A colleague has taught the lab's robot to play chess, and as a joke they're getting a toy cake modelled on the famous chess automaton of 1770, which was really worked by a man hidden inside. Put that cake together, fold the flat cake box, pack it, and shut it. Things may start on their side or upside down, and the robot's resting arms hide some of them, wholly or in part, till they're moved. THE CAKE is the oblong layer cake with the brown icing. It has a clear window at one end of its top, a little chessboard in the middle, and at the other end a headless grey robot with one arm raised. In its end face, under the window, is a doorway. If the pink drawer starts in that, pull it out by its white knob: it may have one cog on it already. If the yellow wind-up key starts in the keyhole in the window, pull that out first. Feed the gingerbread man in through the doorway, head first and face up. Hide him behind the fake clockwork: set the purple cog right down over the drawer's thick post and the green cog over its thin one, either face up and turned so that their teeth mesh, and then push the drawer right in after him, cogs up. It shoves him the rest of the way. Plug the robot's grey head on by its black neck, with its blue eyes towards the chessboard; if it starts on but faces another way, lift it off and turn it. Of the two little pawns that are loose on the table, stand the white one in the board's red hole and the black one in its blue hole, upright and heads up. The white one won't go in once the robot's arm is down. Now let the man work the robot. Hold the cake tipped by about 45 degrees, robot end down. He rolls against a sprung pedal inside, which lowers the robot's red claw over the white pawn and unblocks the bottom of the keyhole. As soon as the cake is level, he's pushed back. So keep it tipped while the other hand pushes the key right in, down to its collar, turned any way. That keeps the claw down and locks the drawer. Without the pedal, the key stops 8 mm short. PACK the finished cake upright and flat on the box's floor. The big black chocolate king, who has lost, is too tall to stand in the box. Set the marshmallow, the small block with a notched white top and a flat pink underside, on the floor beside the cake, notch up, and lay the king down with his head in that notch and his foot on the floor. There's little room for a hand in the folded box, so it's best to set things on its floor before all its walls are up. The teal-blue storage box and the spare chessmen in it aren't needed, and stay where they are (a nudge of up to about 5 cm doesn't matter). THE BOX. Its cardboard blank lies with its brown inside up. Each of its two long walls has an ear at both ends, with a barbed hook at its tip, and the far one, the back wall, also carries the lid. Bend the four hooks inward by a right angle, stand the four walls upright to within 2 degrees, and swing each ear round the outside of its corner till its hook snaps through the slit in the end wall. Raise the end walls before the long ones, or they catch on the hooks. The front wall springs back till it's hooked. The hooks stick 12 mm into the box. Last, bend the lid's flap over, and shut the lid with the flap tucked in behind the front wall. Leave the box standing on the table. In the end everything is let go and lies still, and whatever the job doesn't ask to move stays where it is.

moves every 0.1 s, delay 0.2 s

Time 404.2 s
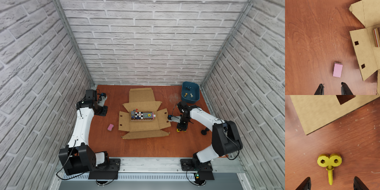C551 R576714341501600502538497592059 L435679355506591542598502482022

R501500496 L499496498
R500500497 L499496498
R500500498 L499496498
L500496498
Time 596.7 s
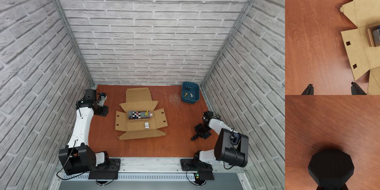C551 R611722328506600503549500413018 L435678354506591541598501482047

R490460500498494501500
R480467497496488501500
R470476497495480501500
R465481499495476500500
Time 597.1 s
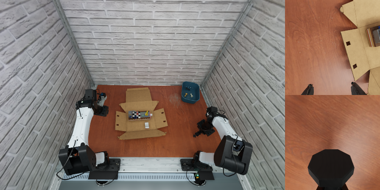C551 R611710330507600507550502414018 L435678354506591541598501482047

R465485502496474500500
R465487504497474499500
R466488505498474499500
R466489506498474499500
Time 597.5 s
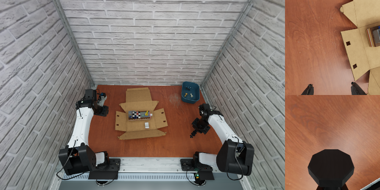C551 R600705331505600504570499429018 L435678354506591541598501482047

R466491507498474499500
R466492508497474499500
R465494508497473499500
R465495508497473499500
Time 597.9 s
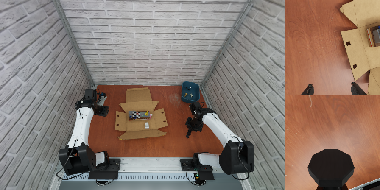C551 R586702332504600504589498455018 L435678354506591541598501482047

R465495507498473499500
R465496508498473499500
R464496508498473499500
R464497508498473499500
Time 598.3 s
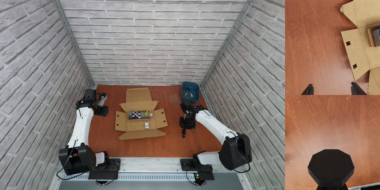C551 R576701334504600504598497478018 L435678354506591541598501482047

R464498508498472499500
R464498508498472499500
R463499508498472499500
R462499508498472499500
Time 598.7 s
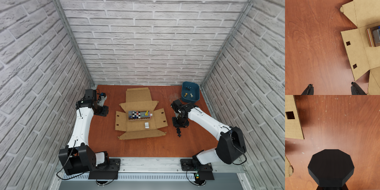C551 R565700336504600504600496506018 L435678354506591541598501482047

R462500507497471498500
R463501507497471498500
R463502507497471499500
R464502506497471499500
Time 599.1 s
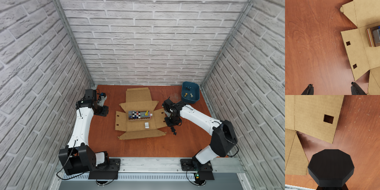C551 R553700338504600504594495534018 L435678354506591541598501482047

R463503505497471499500
R461503505497470499500
R461505504497470499500
R462505504497470499500
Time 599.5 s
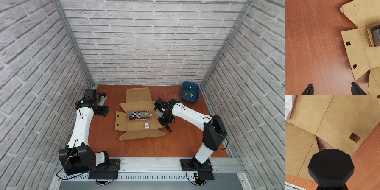C551 R541701341504600504581495559018 L435678354506591541598501482047

R462506503497470498500
R462507503497470498500
R462508503496470498500
R463510503496470498500
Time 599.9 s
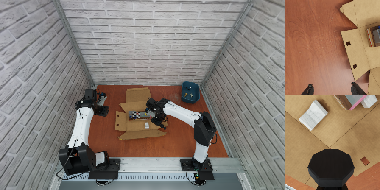C551 R529702343503600504561495579018 L435678354506591541598501482047

R463511502496470498500
R463512501496469498500
R463513500496469497500
R464515500496470497500
